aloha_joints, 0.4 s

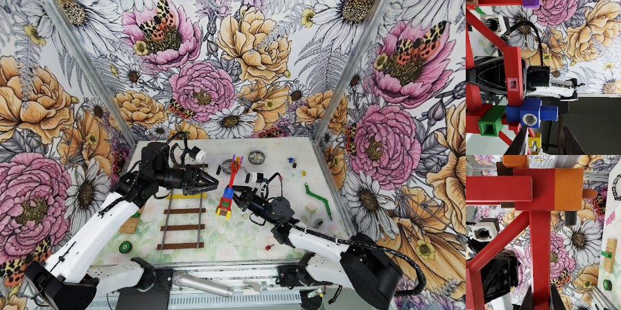R joints 42 70 22 59 -18 90, 241 -21 282, 50 85 18, 15 12 -98, 14. L joints -28 72 74 -31 65 -54, 200 26 382, -9 -98 -20, -19 -18 96, 30. Camera -98 -26 885, 63 -1 -77, -3 -100 0
[-0.485, 1.254, 1.290, -0.546, 1.129, -0.939, 0.32, 0.726, 1.218, 0.386, 1.023, -0.306, 1.573, 0.15]

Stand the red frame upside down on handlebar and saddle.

[-0.484, 1.258, 1.287, -0.538, 1.078, -0.930, 0.33, 0.700, 1.263, 0.468, 1.080, -0.536, 1.594, 0.00]
